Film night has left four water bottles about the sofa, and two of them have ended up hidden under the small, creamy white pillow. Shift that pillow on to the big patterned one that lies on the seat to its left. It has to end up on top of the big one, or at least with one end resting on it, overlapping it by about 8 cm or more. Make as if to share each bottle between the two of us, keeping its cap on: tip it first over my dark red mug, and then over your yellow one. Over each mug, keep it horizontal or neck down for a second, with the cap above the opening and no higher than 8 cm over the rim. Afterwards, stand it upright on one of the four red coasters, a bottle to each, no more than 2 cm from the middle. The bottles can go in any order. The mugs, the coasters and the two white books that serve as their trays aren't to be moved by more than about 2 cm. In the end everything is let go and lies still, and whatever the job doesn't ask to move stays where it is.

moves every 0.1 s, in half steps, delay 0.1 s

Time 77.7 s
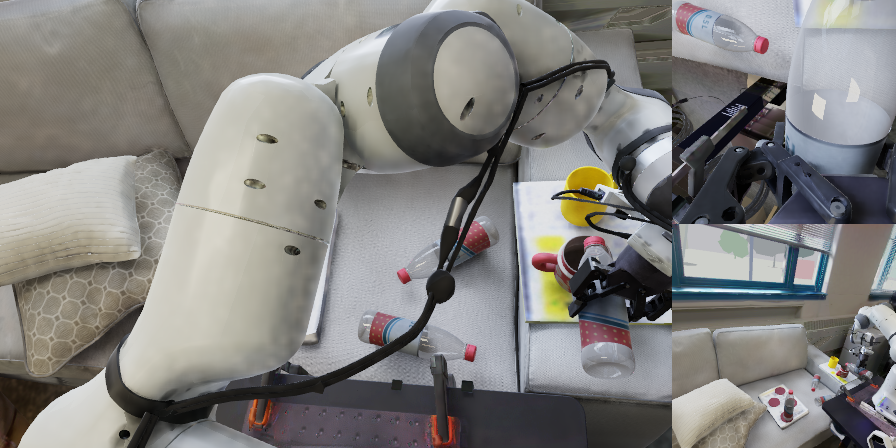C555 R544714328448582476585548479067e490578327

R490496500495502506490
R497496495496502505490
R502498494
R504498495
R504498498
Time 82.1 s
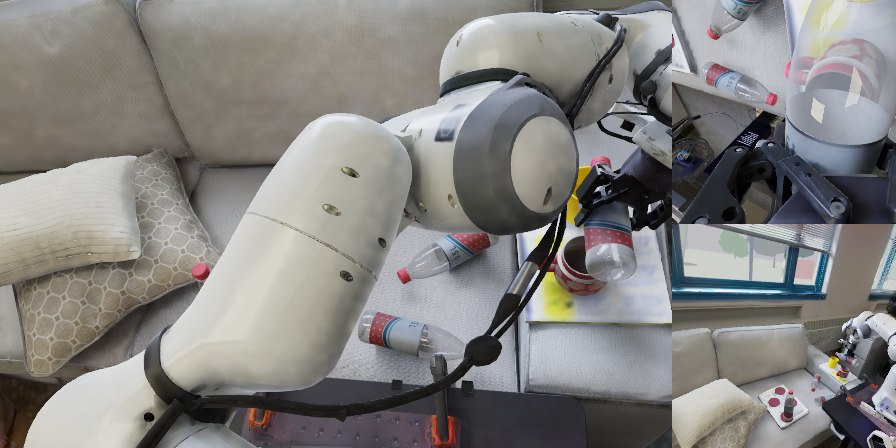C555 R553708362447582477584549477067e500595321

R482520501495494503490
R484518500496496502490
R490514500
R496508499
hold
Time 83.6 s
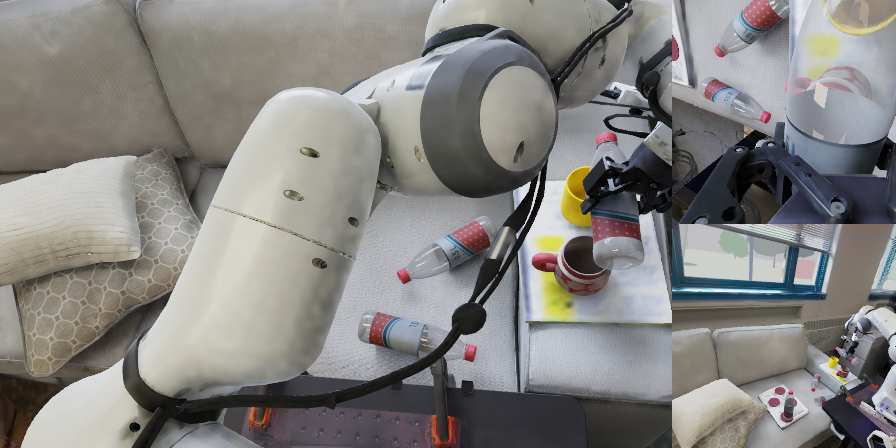C555 R556702366451587495587549491067e496582324

R463448491535500497490
R463468491523500500490
R465486493513500500490
R471496498510498497490
R476498498510498497490
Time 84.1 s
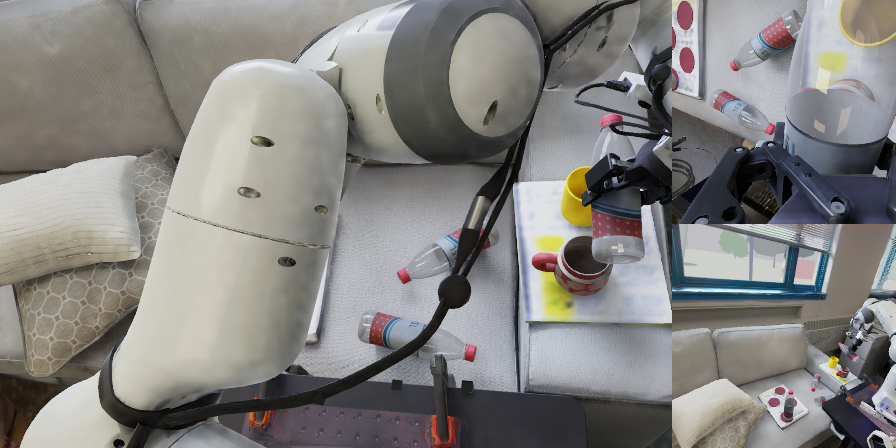C555 R554694366451587508587549497067e493569323

R479498501510498497490
R483494496506500499490
R488496490
R493500487
R497504488
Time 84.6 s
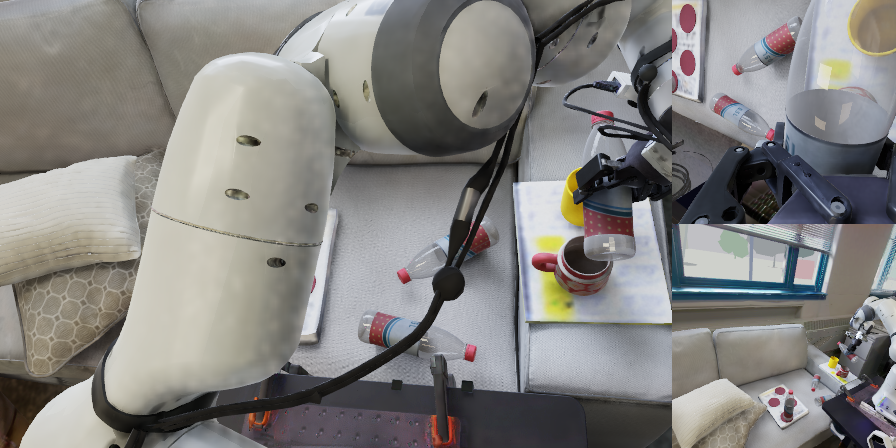C555 R552693367452587511588548500067e492566323

R501506493
R502506497
R504504501
R506502502
R506502502
R506502502
R506502502
R506502502
R506502502
R504502501
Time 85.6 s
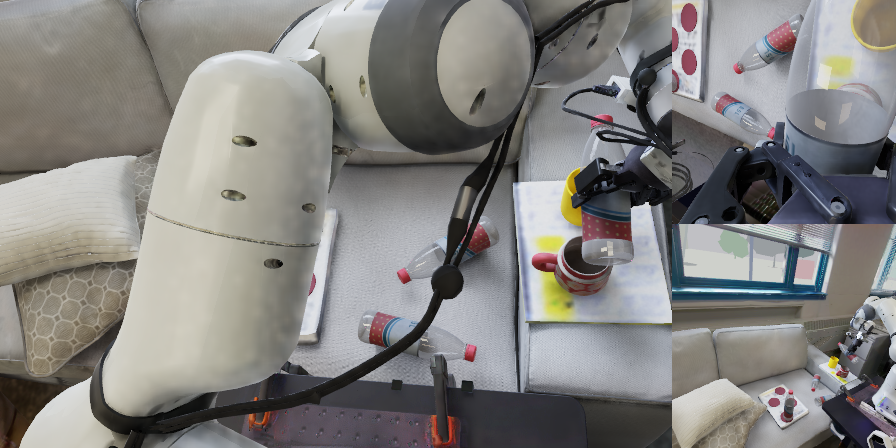C555 R551693366452587511588548500067e491565322

R504504498
R504504498
R502504497
R502504497
hold
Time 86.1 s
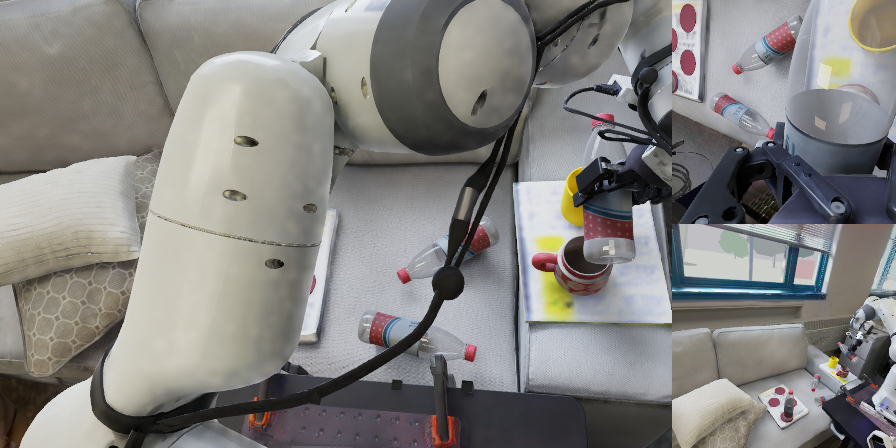C555 R552693366452587512588548500067e492565322

hold
hold
hold
R497498500
R497498500
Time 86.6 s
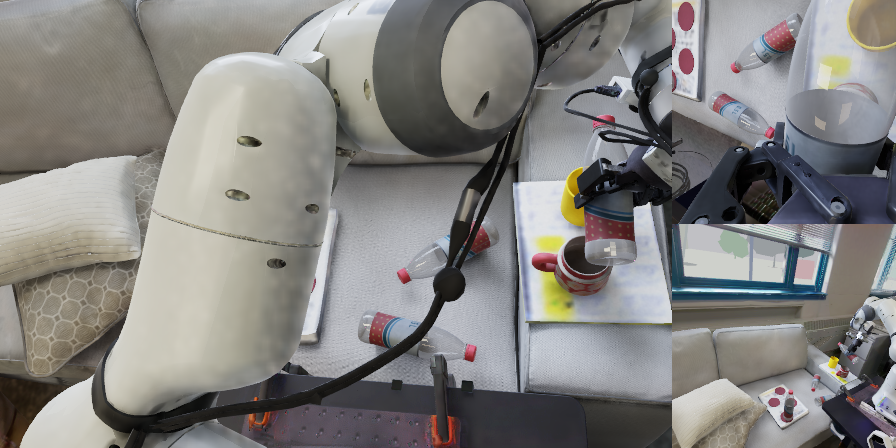C555 R552694366452587511588548500067e492566323

R491500505502498501490e499500502
R473510522507494503490e493504505
R443524546513486506490e487512513
R407540574522476510490e478520521
R369556600533468513490e468530531
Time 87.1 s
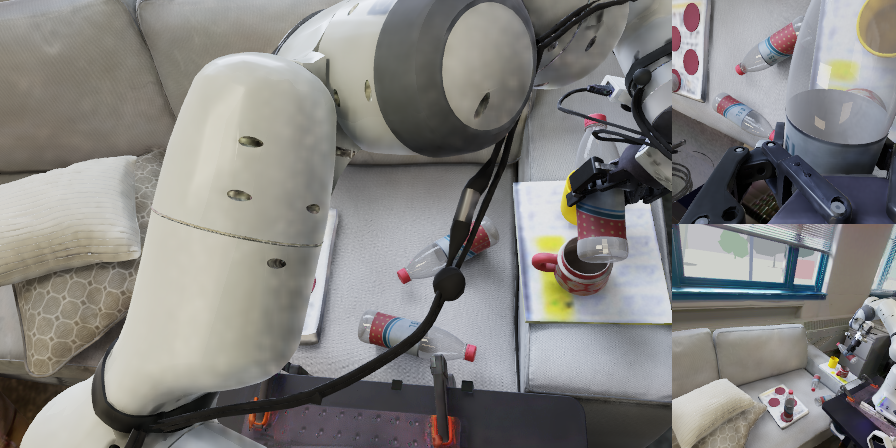C555 R548695369450586512587550503066e491566323

R334570618542462515490e459540539
R304578627549458516490e448548543
R277584629553456517490e441552545
R258584624559456516490e435556546
R241584616562456516490e429560543
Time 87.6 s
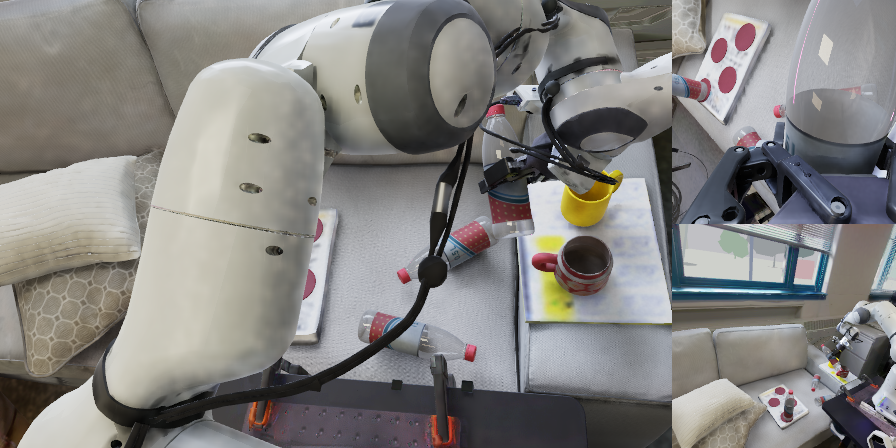C555 R513706391435574519574556536066e484573329

R320562574547470509490e447544532
R314560563547474509490e443546529
R296556560552476511490e440548527
R255558560560476515490e432554525
R222564547562476516490e419562528
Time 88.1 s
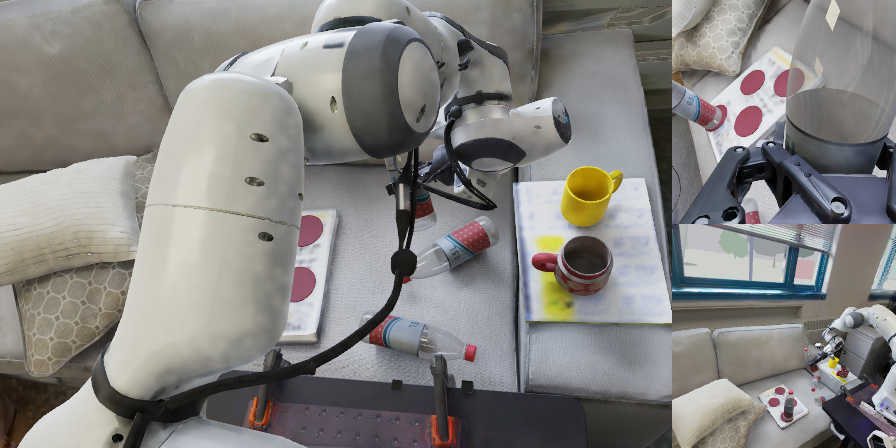C555 R469715407422557525556548567066e473582335

R300556522543484507490e435548520
R305556510542486505490e433548516
R309548501543490504490e434546512
R292542498548494507490e431548509
R280546483546496506490e425550507
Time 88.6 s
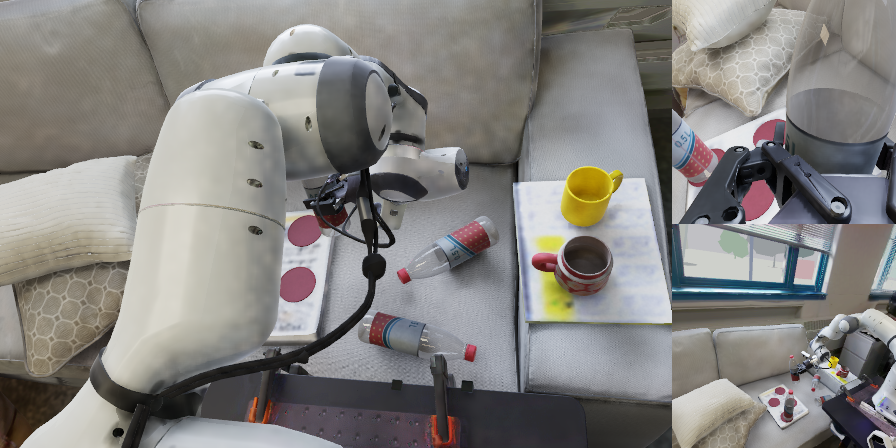C555 R425721413413538530543531585066e461591339

R289550469540498504490e422550504
R312548460534500499490e428546501
R345546460528502497490e437540498
R379540462524504496490e448532497
R415536468518504494490e461526497
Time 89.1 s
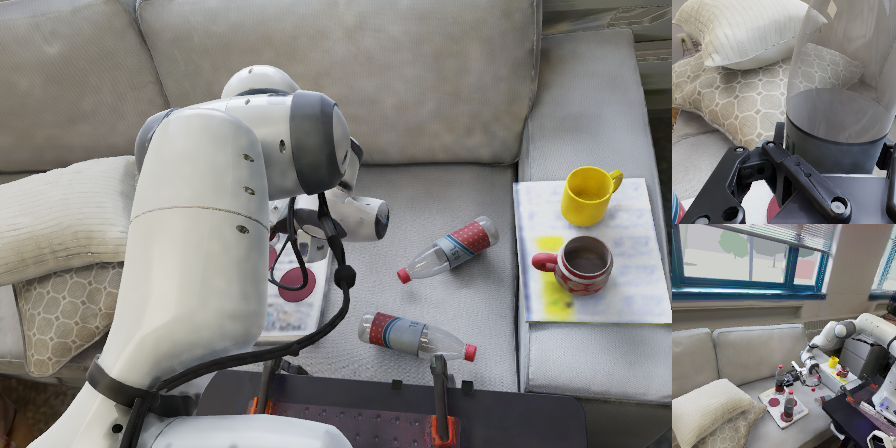C555 R385724409409523535539514591066e449598340

R452534474512504492490e474518497
R479534481507504491490e483510499
R497532485503504490490
R504532485500504490490
R504530485500504490490
